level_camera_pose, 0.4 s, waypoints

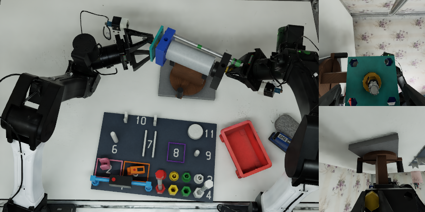R 217 867 425, -65 71 29, -42 -1 -91, 17. L -21 838 489, 97 -3 26, -3 -100 -2, 90. Camera 990, 1 94 34, 100 -1 0
R554717356435571529458499409017 L495709372597497526497400498090

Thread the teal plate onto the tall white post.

R554717356435571529458499409000 L497710373597497526497400499090
